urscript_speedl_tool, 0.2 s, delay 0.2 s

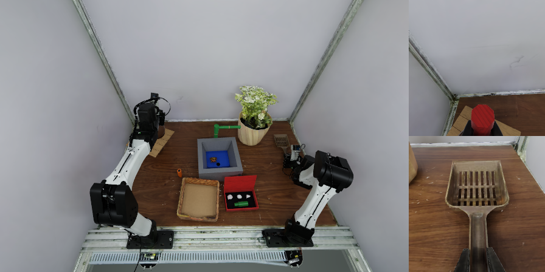R 503 853 562, 1 40 92, 100 1 -2, 19. L -249 526 617, -16 25 95, 96 27 9, 17. Camera 873, -1 76 65, 100 1 0

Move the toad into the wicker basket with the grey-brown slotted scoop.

speedl(in_tool([0.069, -0.084, -0.181, 0.07, -0.07, -0.05]), a=5) # right
rq_move(254) # right
speedl(in_tool([0.000, 0.000, 0.000, 0.00, 0.00, 0.00]), a=5) # left
rq_move(255) # left
